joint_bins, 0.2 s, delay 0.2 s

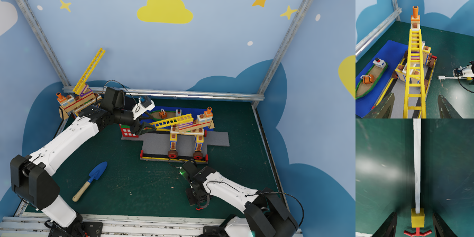R joints 42 76 36 -50 0 21, 139 -184 16, 0 -1 -100, 34 -94 1, 46. L joints -25 96 90 -37 40 28, 362 22 270, 24 -82 -53, -95 -32 5, 59. Camera -115 -76 901, 62 -1 -78, 3 -100 3

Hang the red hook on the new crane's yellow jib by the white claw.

128 128 128 129 128 128 127 128 128 127 129 128 127 167
